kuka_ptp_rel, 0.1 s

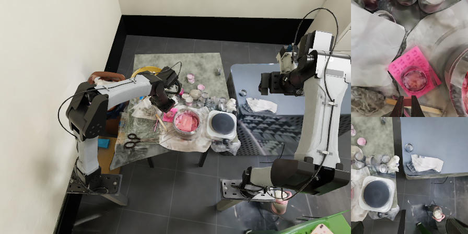R joints -12 76 98 -84 -6 -10, 273 -348 306, 48 0 -88, 1 -100 0, 92. L joints -39 113 87 -48 0 1, 336 35 68, 20 -17 -96, -65 -76 0, 11. Camera -166 -30 821, 52 2 -86, 4 -100 0

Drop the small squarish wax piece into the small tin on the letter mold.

L: PTP_REL {A1 -0.12, A2 0.80, A3 -1.49, A4 0.97, A5 0.19, A6 0.08}
L: GRIP(3.8)
